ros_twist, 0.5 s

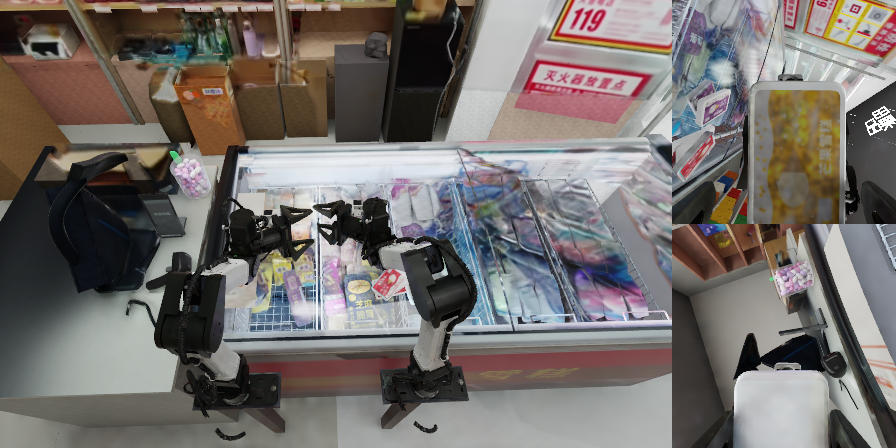R 405 25 176, 47 87 -16, -33 1 -94, 60. L 366 49 184, 44 -88 -16, 34 -1 94, 94. Camera -182 -7 991, 57 -2 -82, -3 -100 0

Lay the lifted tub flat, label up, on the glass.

right_twist: {linear: {x: 0.000, y: 0.000, z: 0.000}, angular: {x: 0.00, y: 0.00, z: 0.00}}
right_gripper: {position: 0.057}
left_twist: {linear: {x: 0.002, y: -0.016, z: 0.000}, angular: {x: 0.01, y: 0.00, z: 0.00}}
left_gripper: {position: 0.094}
